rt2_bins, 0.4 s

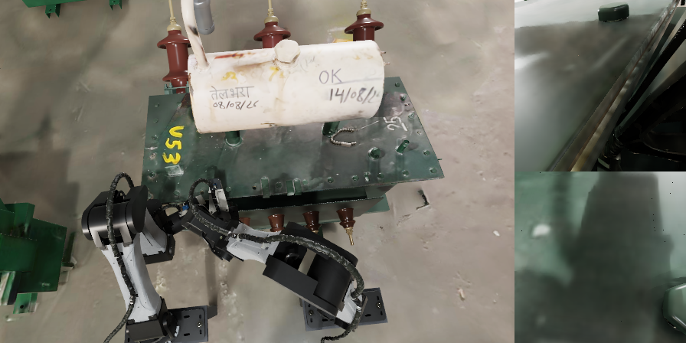R 313 79 -34, 69 10 -71, 8 -100 -6, 15. L 327 103 -70, 46 -86 -22, -89 -45 -9, 9. Camera 58 -22 803, 38 -2 -92, -10 -100 -1

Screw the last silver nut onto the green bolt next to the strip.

0 128 128 127 128 129 128 255 128 128 128 128 128 128 230
